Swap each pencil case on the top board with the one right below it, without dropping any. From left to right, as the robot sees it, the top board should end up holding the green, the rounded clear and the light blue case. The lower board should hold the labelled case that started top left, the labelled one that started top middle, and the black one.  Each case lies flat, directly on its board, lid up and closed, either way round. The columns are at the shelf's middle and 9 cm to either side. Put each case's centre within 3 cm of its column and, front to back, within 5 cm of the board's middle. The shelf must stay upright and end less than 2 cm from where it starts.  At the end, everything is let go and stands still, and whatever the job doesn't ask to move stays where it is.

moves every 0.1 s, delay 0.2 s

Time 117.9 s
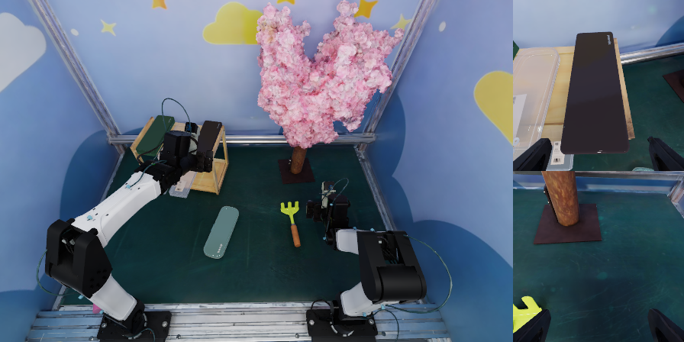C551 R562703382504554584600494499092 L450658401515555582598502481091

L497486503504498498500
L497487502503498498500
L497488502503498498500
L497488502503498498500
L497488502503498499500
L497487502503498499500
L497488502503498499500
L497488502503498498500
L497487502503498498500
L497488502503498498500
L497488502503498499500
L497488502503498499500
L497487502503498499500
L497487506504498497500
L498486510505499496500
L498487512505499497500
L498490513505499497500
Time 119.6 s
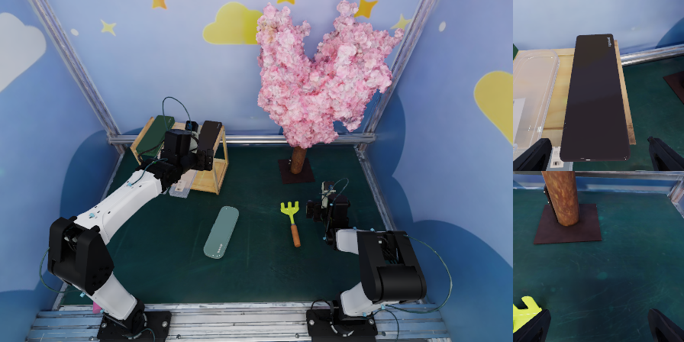C551 R562703382504554584600494499092 L450657402515554583598501481091

L498491512504499497500
L498490512505499497500
L498489512505499498500
L499489512505499498500
L499490512504499498500
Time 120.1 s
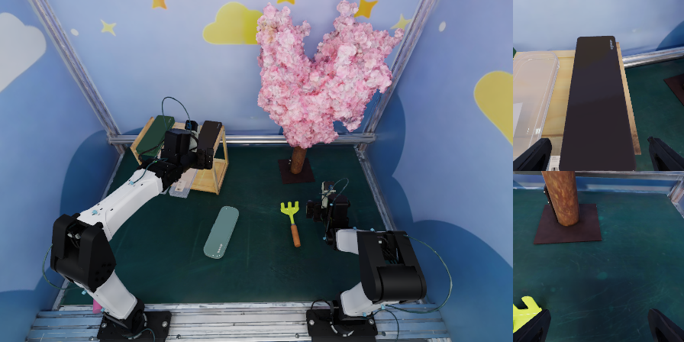C551 R562703382504554584600494499092 L450658405515553583598500482091

L499489512505499498500
L499487513505499498500
L499486513505499498500
L499488513505499498500
L499489512505499499500
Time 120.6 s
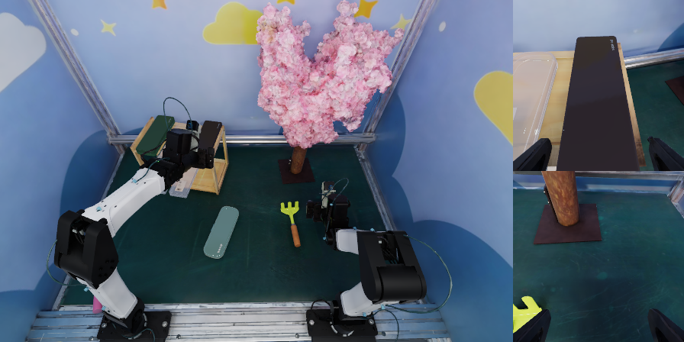C551 R562703382504554584600494499092 L450660407515553583598500482091

L498490511505499499500
L499490511504499499500
L498489510504499499500
L498489509504499499500
L497490506504499499500
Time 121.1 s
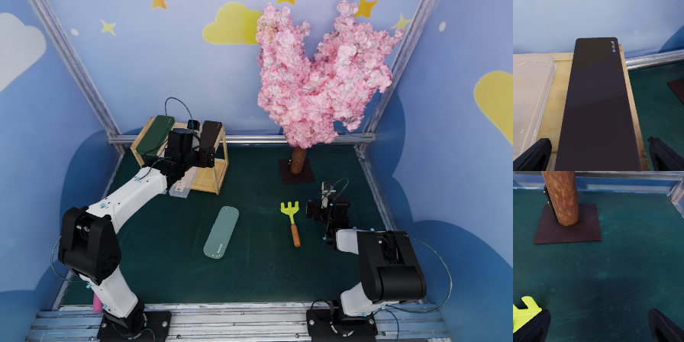C551 R562703382504554584600494499092 L450661409515553584598500482091

L497491504503499499500
L497495502501498499500
L496498500
L496498500
L496498500
L496497500
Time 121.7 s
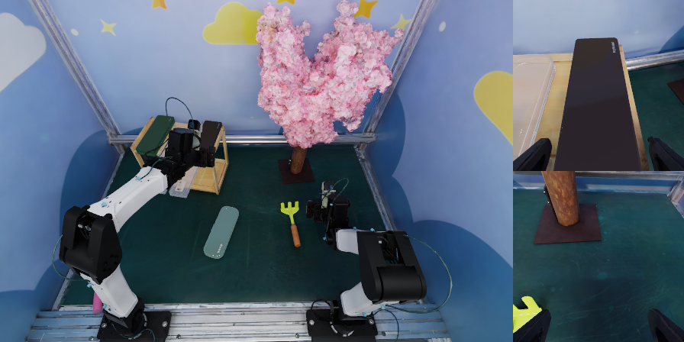C551 R562703382504554584600494499092 L450661409515553584598500482091

L496496501
L497496501
L497495501
L497495501
L497495501
L497495501
L497495501
L497495501
L497495501
L497496501
